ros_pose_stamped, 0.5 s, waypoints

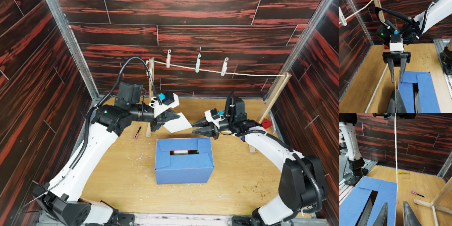R 311 -37 280, -14 99 -10, 98 15 11, 24. L 283 40 395, 21 -90 -38, -97 -16 -16, 1. Camera -101 53 893, 63 2 -78, 3 -100 0
right_pose: {position: {x: 0.3107, y: -0.0372, z: 0.2801}, orientation: {x: -0.456, y: -0.587, z: -0.467, w: 0.479}}
right_gripper: {position: 0.0236}
left_pose: {position: {x: 0.2831, y: 0.0397, z: 0.3954}, orientation: {x: 0.602, y: -0.570, z: 0.466, w: 0.308}}
left_gripper: {position: 0.0009}

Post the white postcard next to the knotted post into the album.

right_pose: {position: {x: 0.3111, y: -0.0525, z: 0.2998}, orientation: {x: -0.435, y: -0.596, z: -0.484, w: 0.470}}
right_gripper: {position: 0.0243}
left_pose: {position: {x: 0.2515, y: 0.0662, z: 0.3679}, orientation: {x: 0.696, y: -0.528, z: 0.410, w: 0.261}}
left_gripper: {position: 0.0000}
